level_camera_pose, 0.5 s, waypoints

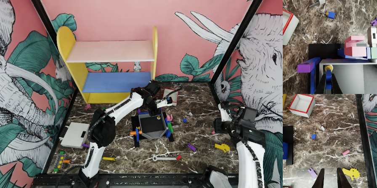R 390 657 351, 0 77 64, 100 0 0, 20. L 106 741 467, 50 87 7, 16 -1 -99, 8. Camera 878, 0 77 64, 100 0 0
R597664338500577564600500500020 L527685367550587507516499401008

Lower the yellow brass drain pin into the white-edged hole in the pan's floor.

R597664338500577564600500500019 L525690366547588506516498401000
